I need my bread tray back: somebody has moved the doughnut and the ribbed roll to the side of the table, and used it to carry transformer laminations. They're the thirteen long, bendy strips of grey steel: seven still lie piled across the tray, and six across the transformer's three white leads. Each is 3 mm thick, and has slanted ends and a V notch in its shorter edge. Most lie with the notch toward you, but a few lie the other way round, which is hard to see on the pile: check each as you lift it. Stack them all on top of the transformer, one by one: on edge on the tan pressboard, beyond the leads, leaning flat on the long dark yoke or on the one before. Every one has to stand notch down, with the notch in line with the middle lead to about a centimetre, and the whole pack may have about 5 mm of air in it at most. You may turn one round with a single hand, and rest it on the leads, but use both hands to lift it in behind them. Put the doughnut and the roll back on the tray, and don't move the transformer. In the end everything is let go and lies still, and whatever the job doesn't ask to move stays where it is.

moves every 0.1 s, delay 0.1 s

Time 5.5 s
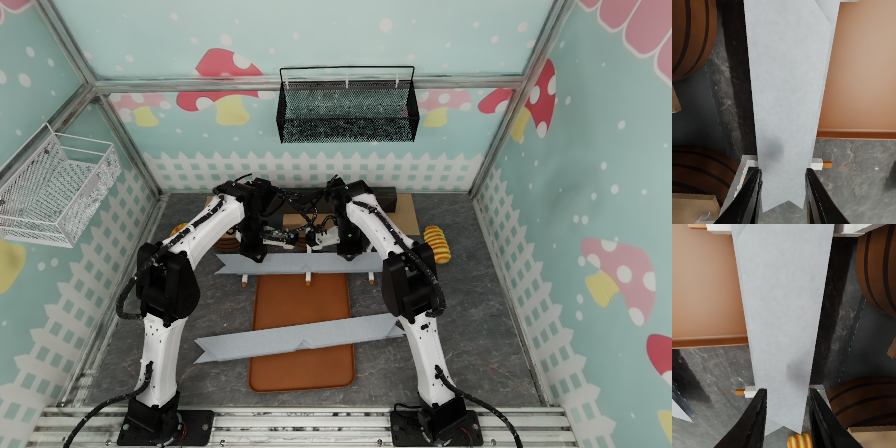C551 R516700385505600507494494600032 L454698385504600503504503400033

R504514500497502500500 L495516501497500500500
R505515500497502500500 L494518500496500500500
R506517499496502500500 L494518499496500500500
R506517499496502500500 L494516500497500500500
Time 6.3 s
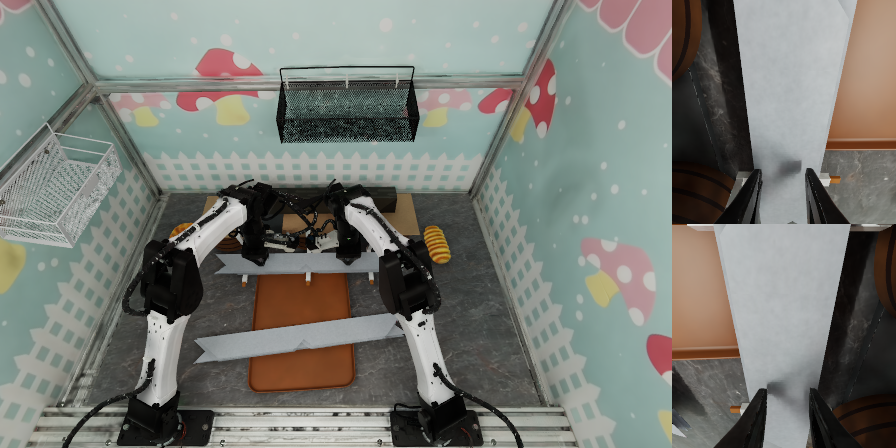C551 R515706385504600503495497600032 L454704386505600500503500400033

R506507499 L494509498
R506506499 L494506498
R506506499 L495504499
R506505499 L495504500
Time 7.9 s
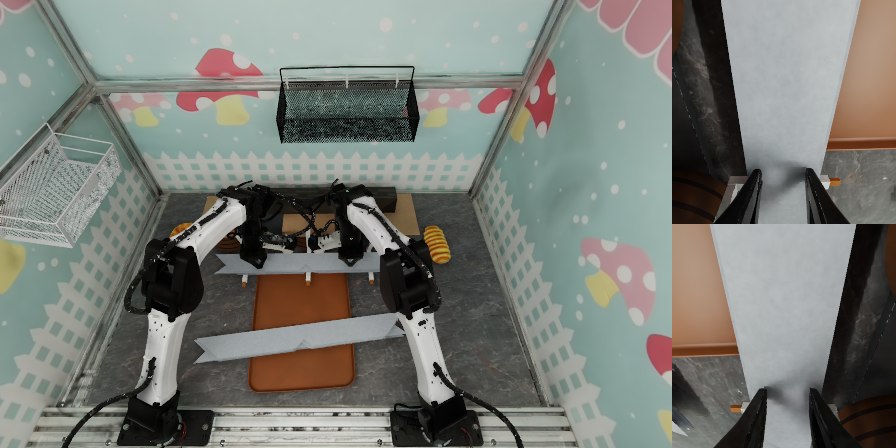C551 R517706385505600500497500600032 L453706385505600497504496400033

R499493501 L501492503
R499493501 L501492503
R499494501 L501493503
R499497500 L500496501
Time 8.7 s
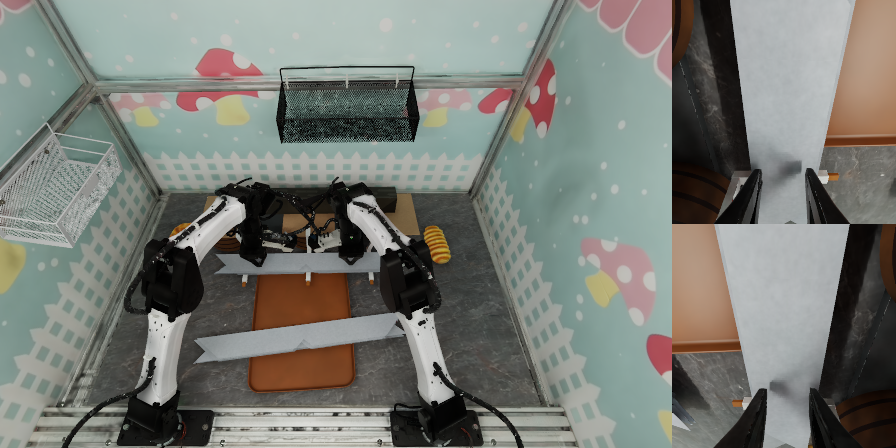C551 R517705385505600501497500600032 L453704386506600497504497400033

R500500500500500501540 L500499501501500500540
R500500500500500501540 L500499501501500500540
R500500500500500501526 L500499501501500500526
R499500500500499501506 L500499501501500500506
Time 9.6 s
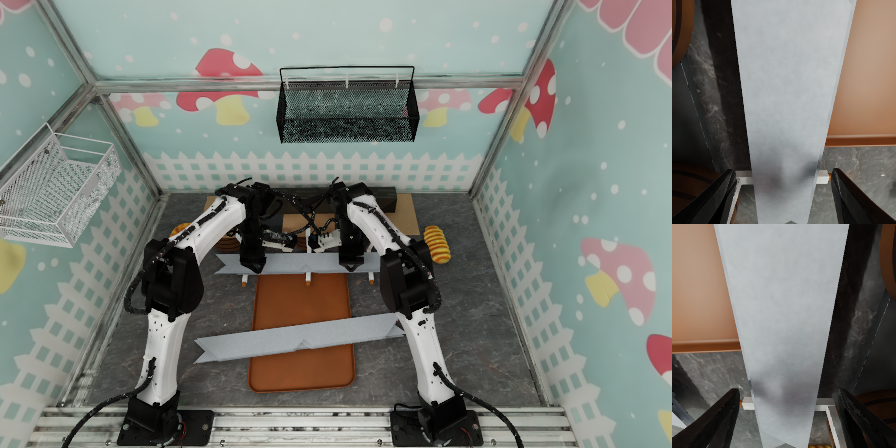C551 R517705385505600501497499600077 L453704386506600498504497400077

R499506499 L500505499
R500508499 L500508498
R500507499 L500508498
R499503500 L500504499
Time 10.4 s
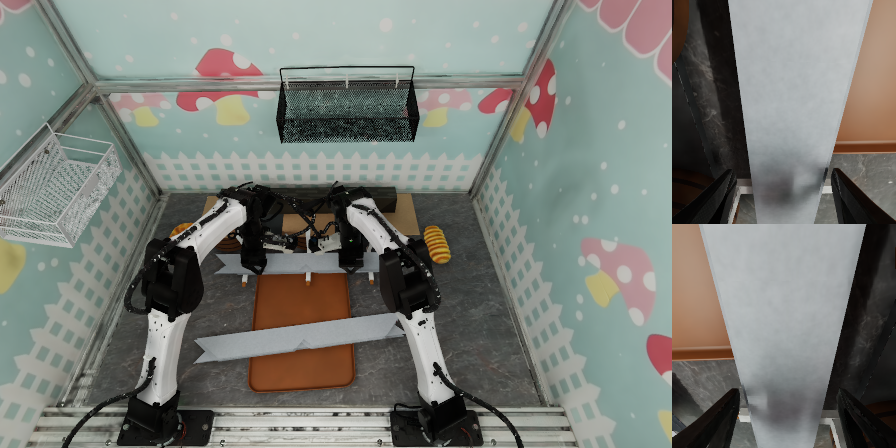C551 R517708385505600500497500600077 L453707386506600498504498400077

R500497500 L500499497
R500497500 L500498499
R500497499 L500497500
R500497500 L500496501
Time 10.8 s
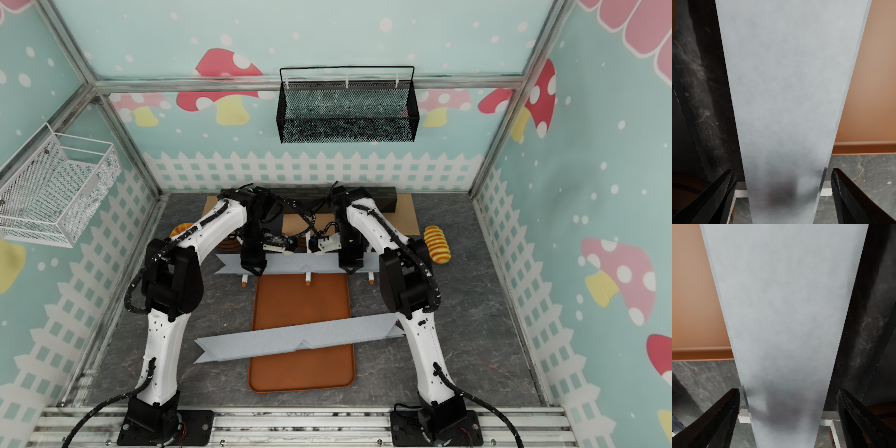C551 R517709384505600500496500600077 L453708386505600497504497400077

R500496500 L500496500
R500495501 L500496500
R499495501 L500496500
R499495501 L500497500
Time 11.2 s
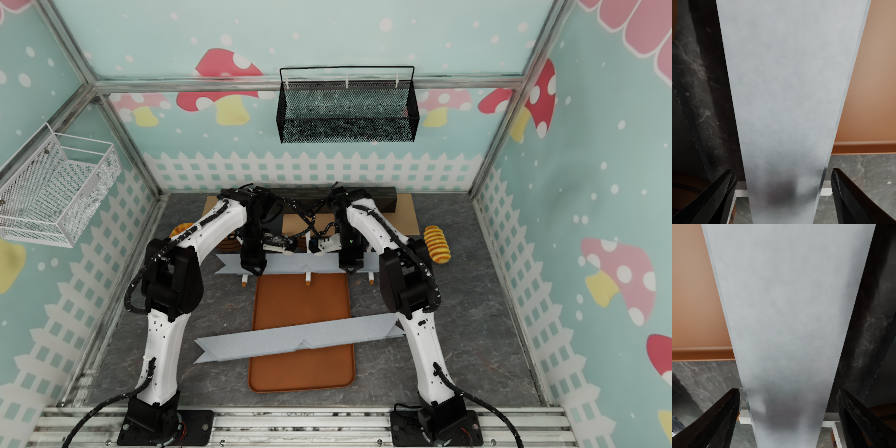C551 R517709384505600500496500600077 L453707386505600497504497400077

R499497501
R500498501
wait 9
R500498500
R500498500
hold
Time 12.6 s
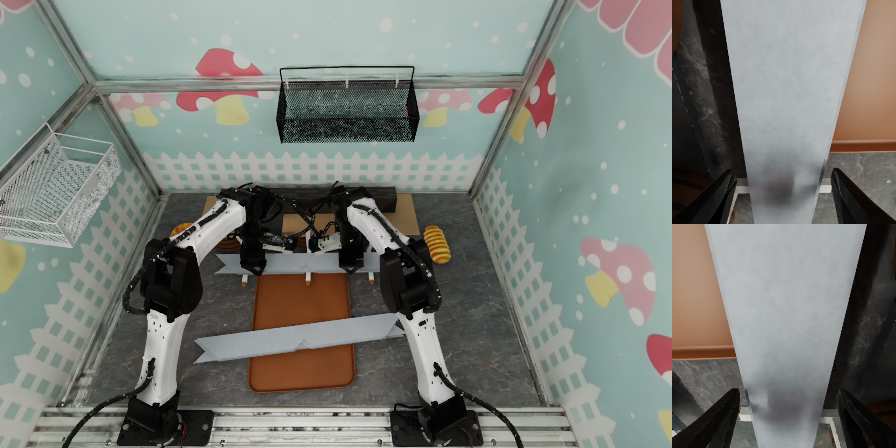C551 R517708384505600501496500600077 L453707386506600498504498400077

hold
hold
hold
R500500499500500499477 L500500500500500501477
R500500499500500499477 L500500500500500501477
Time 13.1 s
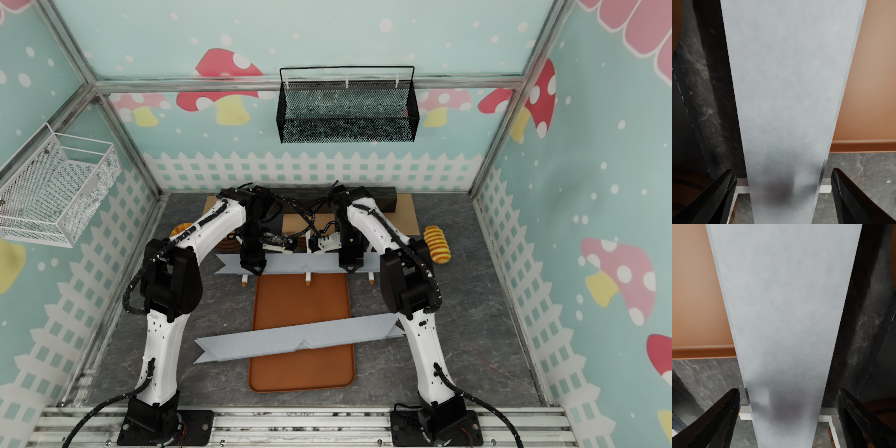C551 R517708385504600501496499600072 L453707386505600498504498400072

R500500500500500499488 L500500500500500500487
R501500500500501500495 L499500501500500500495
R501500501500501500495 L500500501500500500495
R501501500500501500495 L500500500500500500495
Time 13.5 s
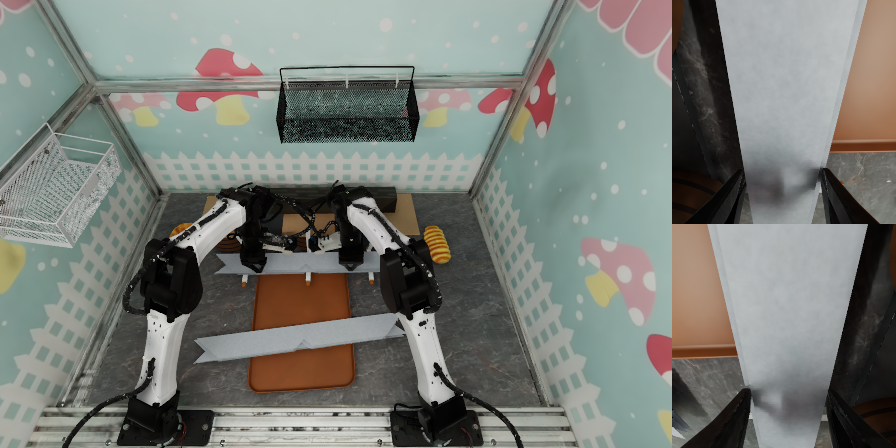C551 R517707384504600501496499600059 L453707386505600498504498400059

R500501500500500499505 L500500500500500500505
hold
hold
hold
hold
hold
hold
R501501500
R501502500
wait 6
R500494500501500500500 L500493500
R501487500 L501486500502500500500
R501474501509500501500 L500473501510500501500
R502462501517500501500 L499461502517500501500
R503458502523500501500 L498455502523500501500
R503457506527501501500 L499456507527500501500
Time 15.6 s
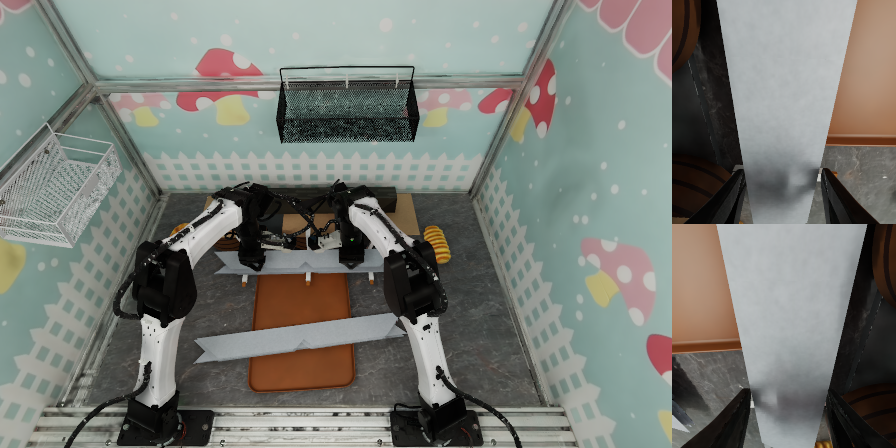C551 R517702383504600508496492600059 L453700384506600505504505400059

R503466512529501500500 L498466511528499502500
R503474514528501500500 L499475514528499503500
R503478516528500499500 L499478517528499503500
R503476518530500499500 L499476519530499503500
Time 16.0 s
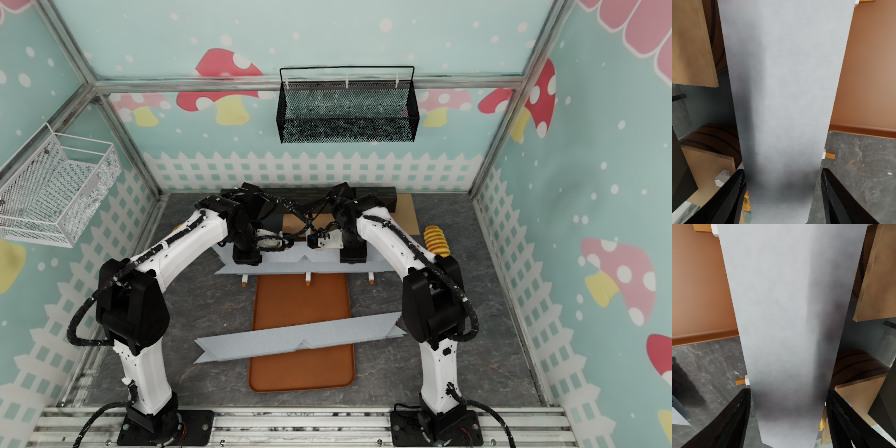C551 R517692382503595531496469595059 L453690383506596529504529404059

R503472520531500499500 L499472521531499503500
R503469521532500499500 L499469522532499503500
R503467523533500499500 L499467525533499503500
R503467524533500500500 L500467526533499503500
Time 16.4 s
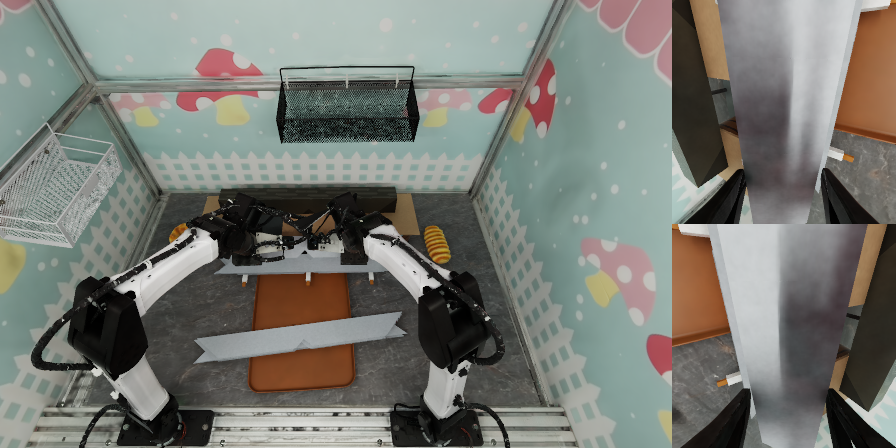C551 R518687384502584554497447584059 L453685384506586551504551414059

R503467526533501499500 L500467527533499503500
R503466527534501499500 L499467528534498503500
R502468528534501499500 L498469529534498503500
R502470528535501499500 L499470530535498503500
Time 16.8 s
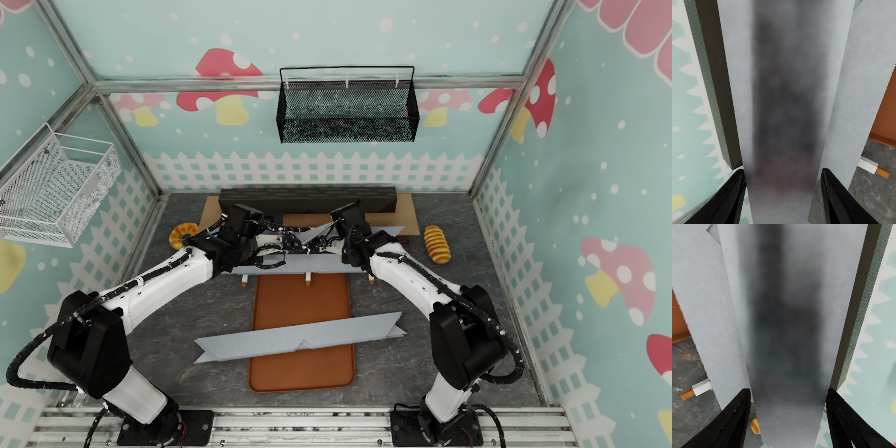C551 R518683388502568573497427568059 L454681387506570571503571430059

R502472532536501499500 L498472534535498503500
R502473534536501499500 L498473536536498503500
R501475543537501499500 L498475545536498502500
R500480552536501499500 L499481552536498502500
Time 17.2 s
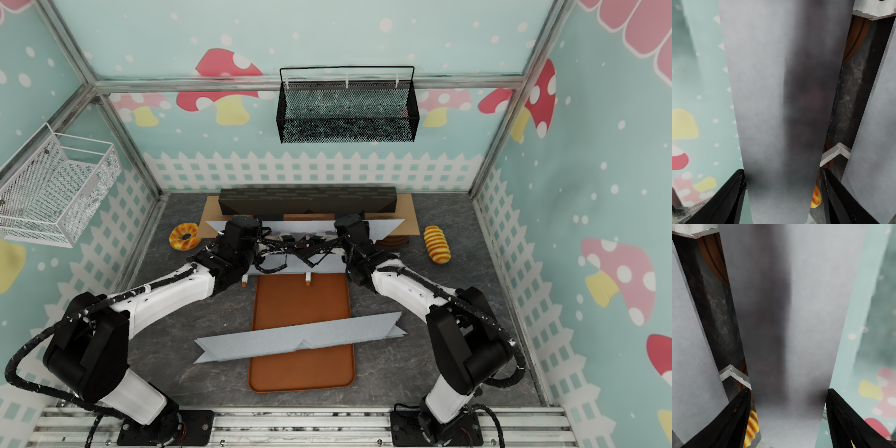C551 R518682395501547588498412547059 L454679393505549587502587450059

R500484541528500499500 L500486543528499502500
R499488538522500499500 L499490540522499501500
R500487538520499499500 L499489541519500501500
R500494545518499499500 L499494547518500501500
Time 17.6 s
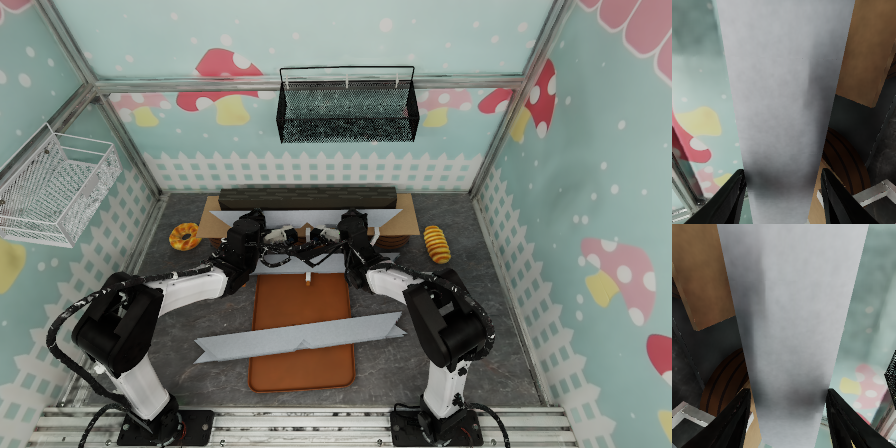C551 R518684407502530595498405530059 L454681405504532595502595468059

R500492535515499499500 L500493537515500501500
R500493528513499499500 L500494530513500501500
R500492523512499499500 L500494525512500501500
R500496524511499498500 L500498527511500501500
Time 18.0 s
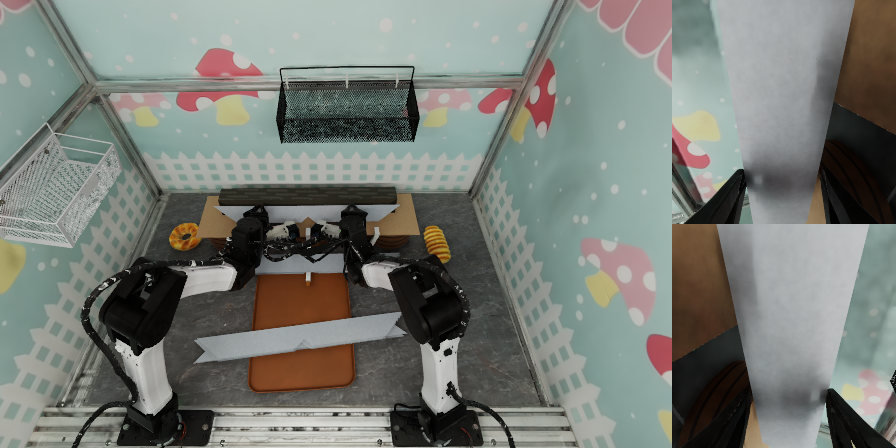C551 R518689416502524597499403524059 L454686414504527596502596473059

R500500521510499498500 L499502524509500500500
R500499518509499498500 L499500520509500500500
R500495516509499499500 L499496518509501500500
R500492514509499499500 L500493516509501501500
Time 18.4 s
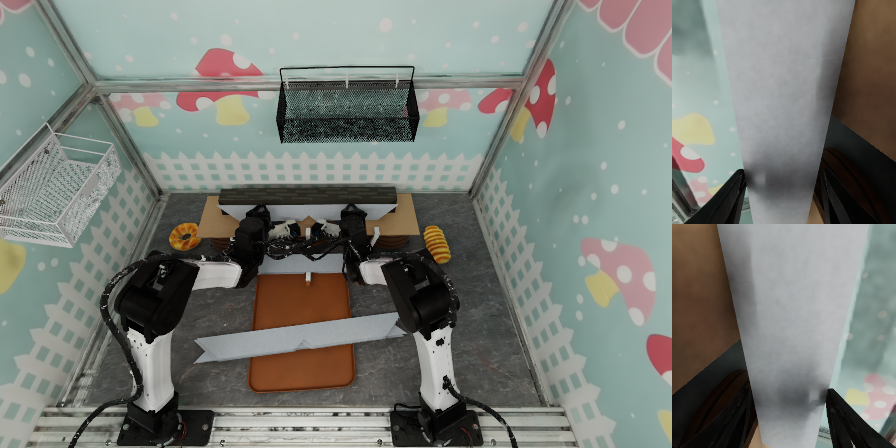C551 R518693420503522597498402522059 L454690418504525597502597475059

R500493513508499499500 L500494516508501501500
R500495514507499499500 L500496516507500501500
R500497514506499499500 L500498516506500501500
R501498514506499499500 L500499516506500501500
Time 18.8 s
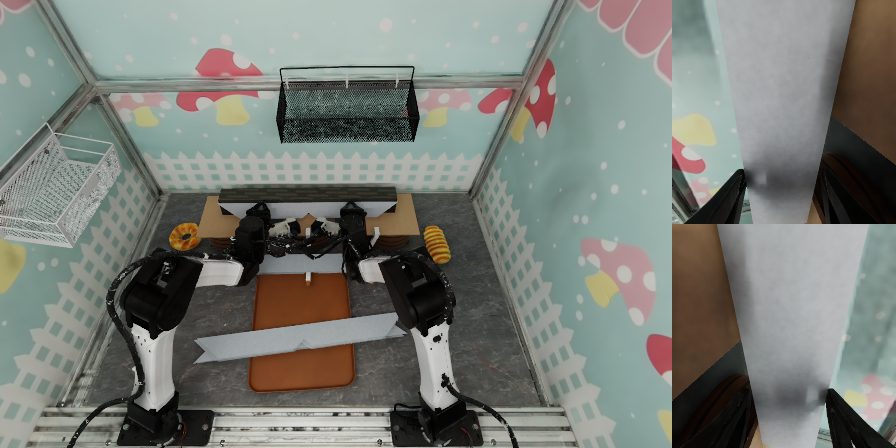C551 R518693423503520598498402520059 L454690421503522597502597478059

R501499512505499499500 L500499513505501501500
R501499509505499499500 L500498511505501501500
R501499507505499499500 L500498509505501501500
R501498506505499499500 L500498508505500501500
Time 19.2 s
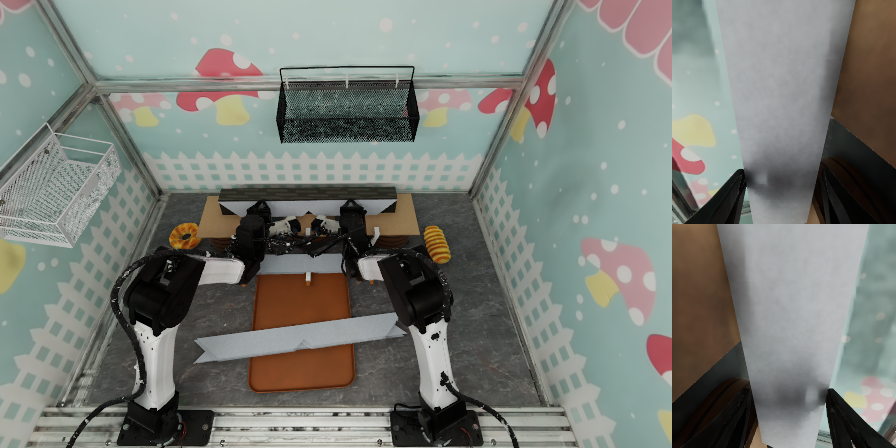C551 R518693425503519598498402519059 L453691422503521598502598478059

R501498506505499499500 L500498508504500501500
R501498506504499499500 L500498508504500501500
R500498505504499499500 L500498506504500501500
R500499503503499499500 L499498503
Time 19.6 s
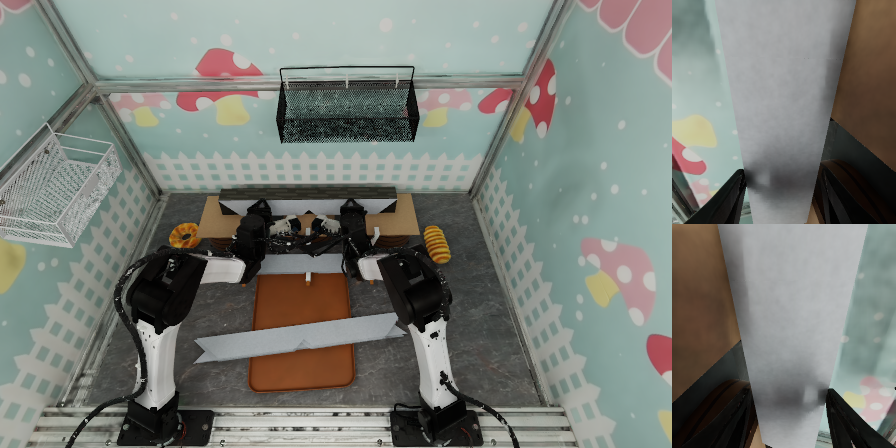C551 R518693426503517599498401517059 L454691424503520598502598480059

R500499502 L499498502
R501499501 L499498502
R501498499 L499498500
R501499497 L499498498
R501499497 L499498498
R501499497 L499498499
R501499497 L499498499
R501499497 L499498498
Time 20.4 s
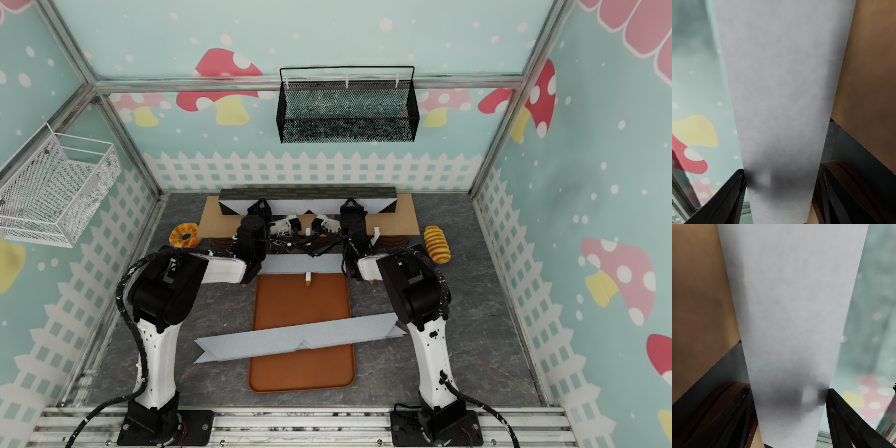C551 R518693426502515599498401516059 L454690424503518598502598482059

R501499498
R501500498
hold
hold
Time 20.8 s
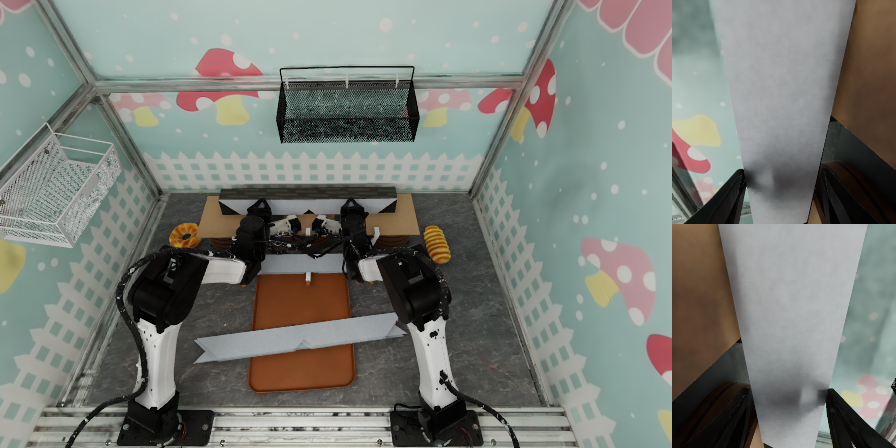C551 R518693426502514599499401514059 L454690424503517598501598483059

R500500499499500499528 L500500500499500500528
R500500499499500499528 L500500500499500500528
R500499500499500501517 L500500500499500499517
R500498500500500503500
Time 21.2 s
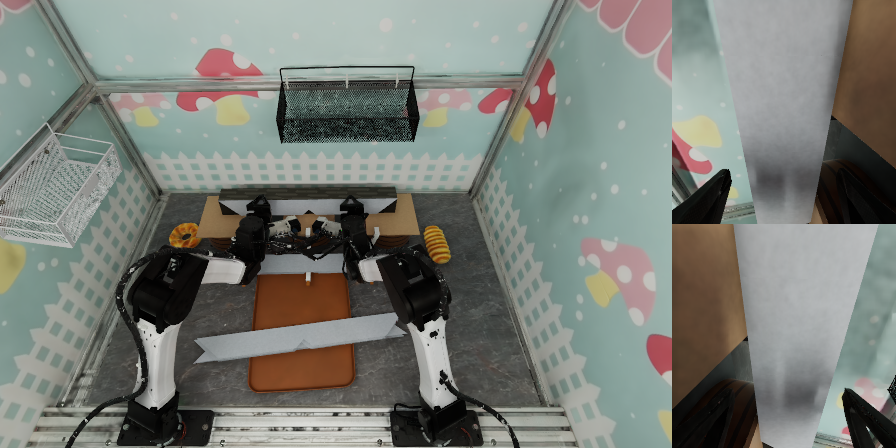C551 R518693426502515599494401515086 L453690424503517598499598483086

R500497500500500504500
R499496500500500504500
R499497496501500504500 L501501495
R499497491501500503500 L501500491
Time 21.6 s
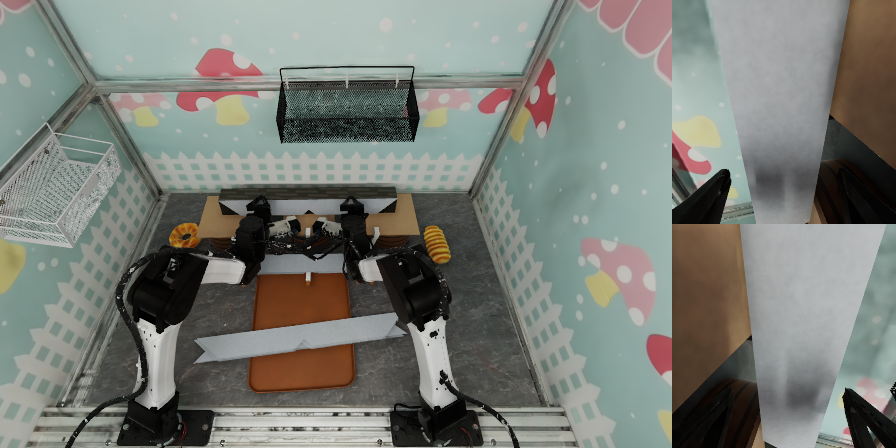C551 R518694425502516599494401516086 L453691424503518598499598482086

R499494482500500503500 L502498482
R498486476 L502490475500500498500
R499471469497501503500 L503476467495500497500
R496465464491501503500 L506464463491500496500
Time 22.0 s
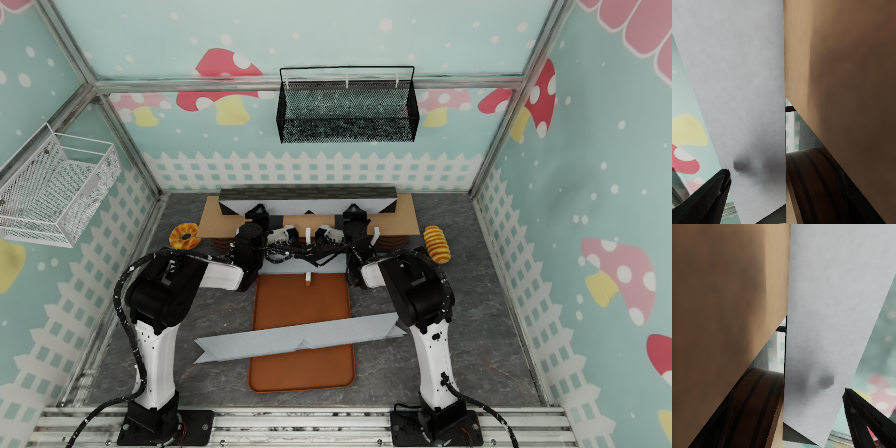C551 R521698420503521598494402521086 L452696418503524597498597476086

R495469469490500502500 L506465469490500496500
R497481470484501501500 L503480469484499498500
R500501469477501499500 L500502467476499500500
R498512468470501498500 L500513467470499501500
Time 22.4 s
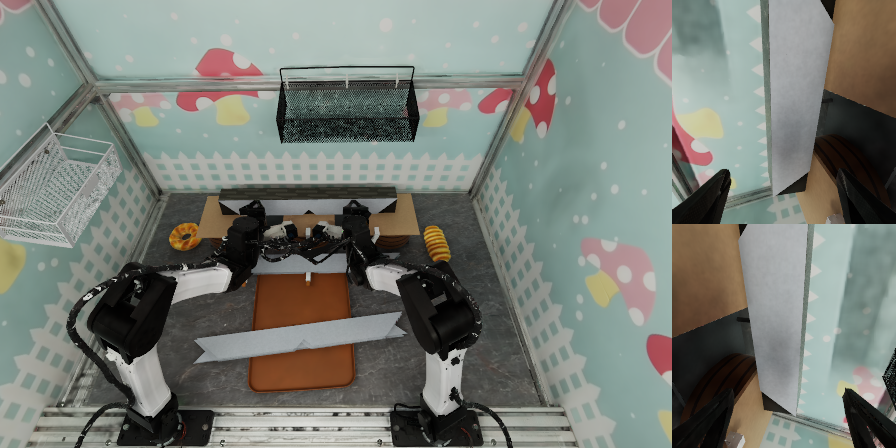C551 R520686410502529596497404529086 L453683409504532595502595468086

R495507470470501499500 L501507469470499500500
R491501473471500500500 L502500472471500499500
R491502472471500500500 L502501471471500499500
R492506471469499499500 L501504470470501499500
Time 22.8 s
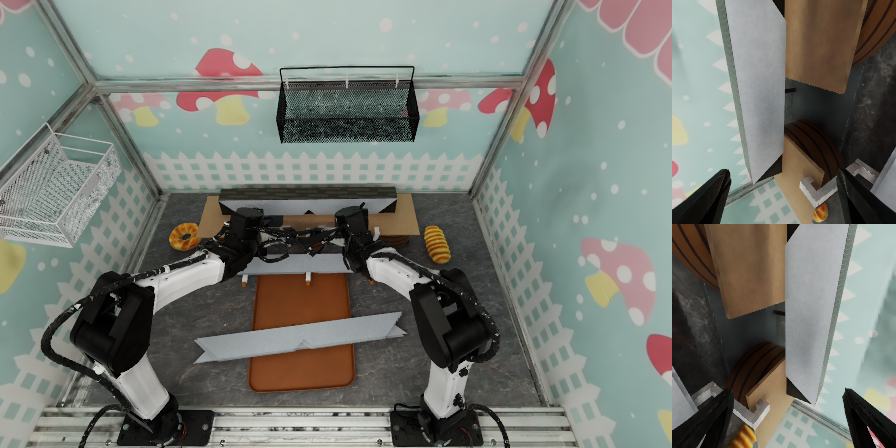C551 R519687403504553584497416554086 L452684402502556583502583444086

R492507470468499499500 L500506470469500499500
R494511470468499498500 L500507470468500499500
R496519470466499497500 L500511471467501500500
R499527468464499496500 L498521471465501501500
